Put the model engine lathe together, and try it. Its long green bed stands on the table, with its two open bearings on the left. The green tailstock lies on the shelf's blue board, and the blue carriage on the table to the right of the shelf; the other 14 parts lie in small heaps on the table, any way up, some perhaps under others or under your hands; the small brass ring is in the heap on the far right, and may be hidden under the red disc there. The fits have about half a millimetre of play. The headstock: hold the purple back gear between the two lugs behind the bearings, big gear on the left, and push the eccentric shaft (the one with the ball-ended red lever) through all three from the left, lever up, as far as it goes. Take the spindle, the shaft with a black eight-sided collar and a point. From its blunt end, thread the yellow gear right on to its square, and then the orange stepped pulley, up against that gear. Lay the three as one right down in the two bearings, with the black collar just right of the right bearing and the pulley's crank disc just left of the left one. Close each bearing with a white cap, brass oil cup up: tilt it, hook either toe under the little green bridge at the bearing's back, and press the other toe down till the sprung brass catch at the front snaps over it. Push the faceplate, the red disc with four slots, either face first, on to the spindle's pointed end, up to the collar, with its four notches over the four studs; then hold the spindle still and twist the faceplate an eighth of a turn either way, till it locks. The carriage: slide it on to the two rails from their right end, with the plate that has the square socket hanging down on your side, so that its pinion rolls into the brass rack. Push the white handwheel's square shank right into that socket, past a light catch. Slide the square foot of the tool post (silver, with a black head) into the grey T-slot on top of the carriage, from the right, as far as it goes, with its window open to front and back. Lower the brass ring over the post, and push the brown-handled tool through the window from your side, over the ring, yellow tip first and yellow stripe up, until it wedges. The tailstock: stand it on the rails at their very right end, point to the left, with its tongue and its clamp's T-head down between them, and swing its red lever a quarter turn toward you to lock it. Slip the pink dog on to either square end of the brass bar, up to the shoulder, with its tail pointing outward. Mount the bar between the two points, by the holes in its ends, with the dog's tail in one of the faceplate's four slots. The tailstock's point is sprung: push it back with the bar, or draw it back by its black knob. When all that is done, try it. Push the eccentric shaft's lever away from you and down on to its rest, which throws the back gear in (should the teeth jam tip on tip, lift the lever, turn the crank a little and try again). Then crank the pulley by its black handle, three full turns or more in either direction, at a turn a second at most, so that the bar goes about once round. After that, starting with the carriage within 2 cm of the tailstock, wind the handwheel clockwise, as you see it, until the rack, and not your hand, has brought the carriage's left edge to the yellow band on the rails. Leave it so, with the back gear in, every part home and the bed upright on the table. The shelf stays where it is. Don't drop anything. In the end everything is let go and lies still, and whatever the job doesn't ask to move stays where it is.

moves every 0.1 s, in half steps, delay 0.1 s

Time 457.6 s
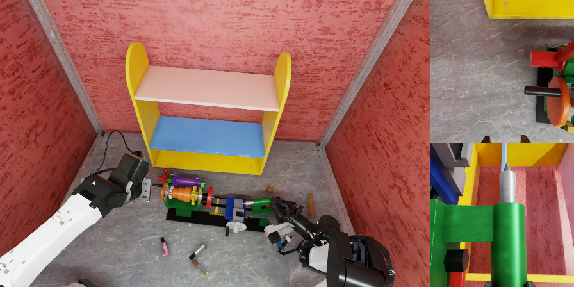C549 R555681345433504574497400502026 L442667348497582558600504499022

R505494503502530501490
R502490501502530501490
R505492503502530501490
R506494502502530501490
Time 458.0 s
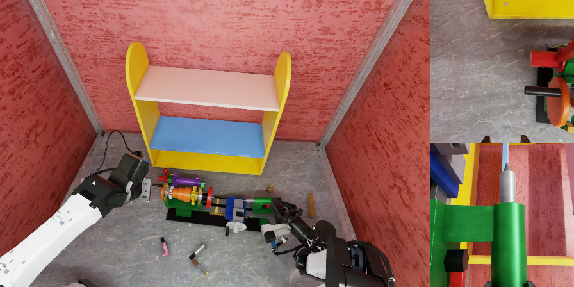C549 R555682344444504582497400503026 L442667348497582558600504499022

R502494501502522501490
R497494498502514501490
R492494497502506501490
R487494494
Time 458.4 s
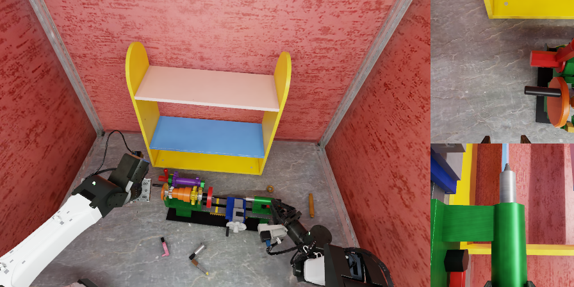C549 R555682344450504587498400503026 L442667348497582558600504499022

R482494491
R484494492
R489494495
R494488501
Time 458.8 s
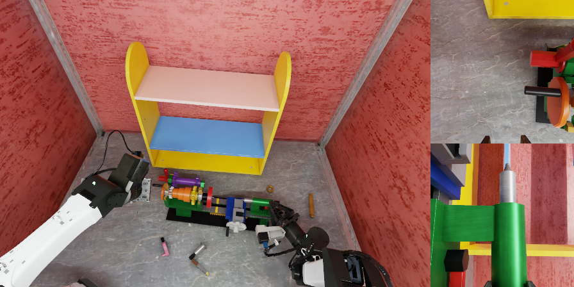C549 R554683343451505587498400505026 L442667348497582558600504499022

R494488498
R493486500506498499490
R493486500507498500490
R494486498507496500490
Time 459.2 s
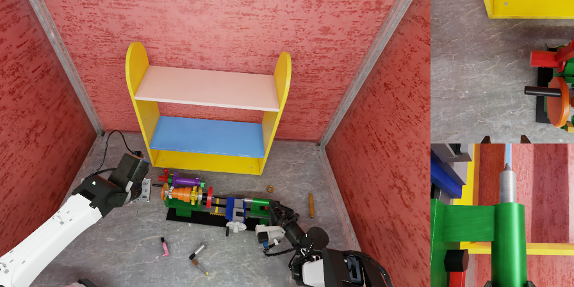C549 R554683343452505587498400505026 L442667348497582558600504499022

R496486500506498499490
R496488500506498499490
R496488500506498499490
R497494501
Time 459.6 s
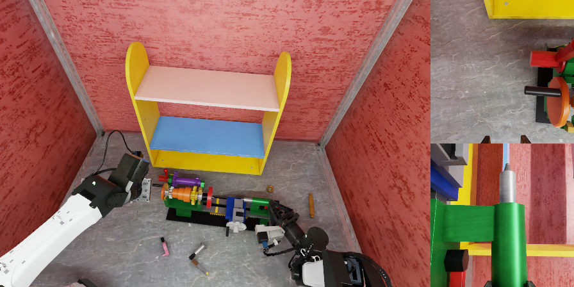C549 R553682343451504587498400504026 L442667348497582558600504499022

R500494500
R500496500
hold
hold
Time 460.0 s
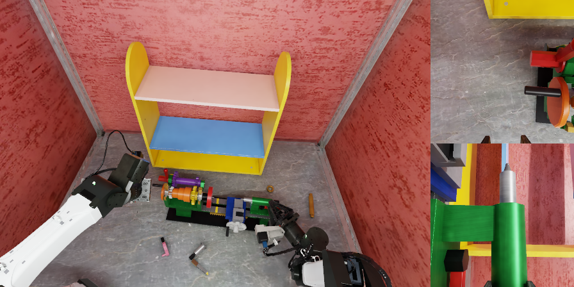C549 R553681343451504587498400503026 L442667348497582558600504499022

hold
hold
hold
hold
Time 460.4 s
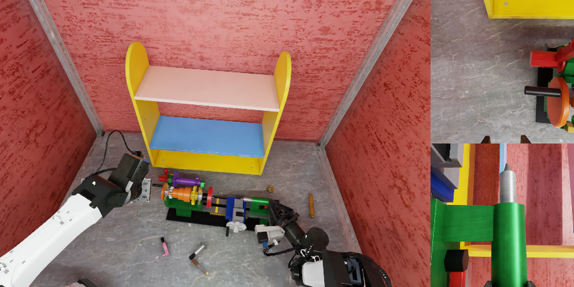C549 R553681343451503587498400502026 L442667348497582558600504499022

R503506499
R503508499
R503510499
R503510499
R502508501
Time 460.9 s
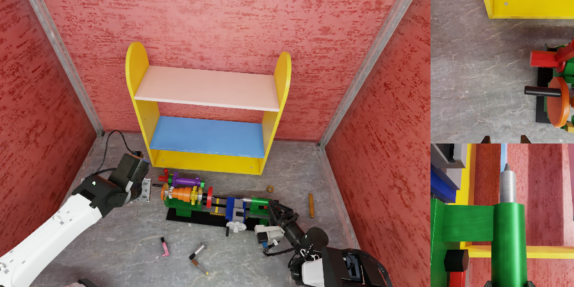C549 R553682343450503587498400502026 L442667348497582558600504499022

R502508501
R502506501
R502502501
R501500498503502499490
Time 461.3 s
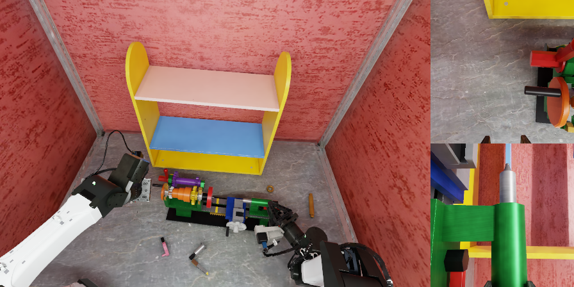C549 R553684343450505587498400505026 L442667348497582558600504499022

R501502498502502501490
R504508498494502501490
R504512498489502502490
R502510497489502502490
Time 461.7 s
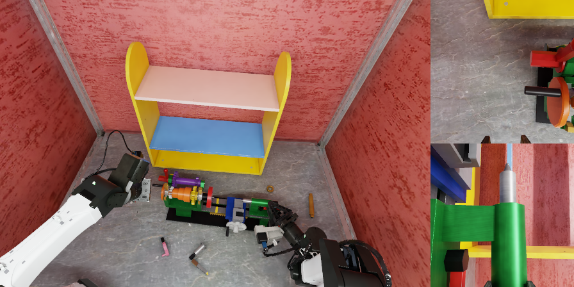C549 R553684343450505587498400505026 L442667348497582558600504499022

R500512496489502502490
R501516498489502502490
R503518499489502502490
R503518499489502502490
